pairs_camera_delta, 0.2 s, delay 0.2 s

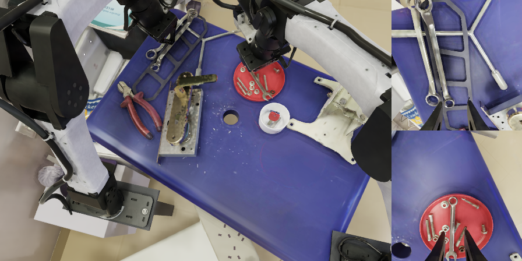R 146 -167 674, 1 10 100, 89 -46 3, 22. L -73 -233 688, 27 20 94, 70 62 -34, 28. Camera 663, -10 -31 -95

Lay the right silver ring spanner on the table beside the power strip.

R: position x=-3 y=-4 z=-4 rotation rx=+0.5 ry=-0.8 rz=+0.2 grip=-1 | L: position x=-2 y=-10 z=+21 rotation rx=-1.2 ry=-5.6 rz=-4.4 grip=-1
